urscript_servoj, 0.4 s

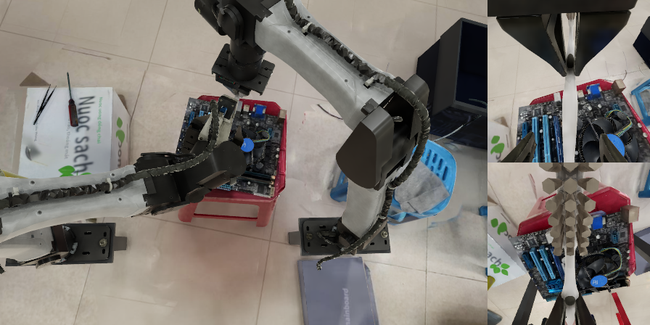R joints 40 117 109 -83 -2 65, 292 -62 606, -4 0 -100, -43 -90 2, 11. L joints -71 91 47 1 -40 -28, 225 -29 588, 78 -34 -52, -41 -91 -4, 60. Camera -6 -1 1219, 23 -10 -97, -3 -99 10
servoj([0.6941, 2.0374, 1.8947, -1.4562, -0.0281, 1.1309]) # right
rq_move(225) # right
servoj([-1.2478, 1.5904, 0.8259, 0.0187, -0.6929, -0.4893]) # left
rq_move(91) # left

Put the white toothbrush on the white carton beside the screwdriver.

rq_move(255) # right
servoj([-1.2266, 1.6155, 0.8340, 0.0791, -0.6564, -0.4701]) # left
rq_move(209) # left
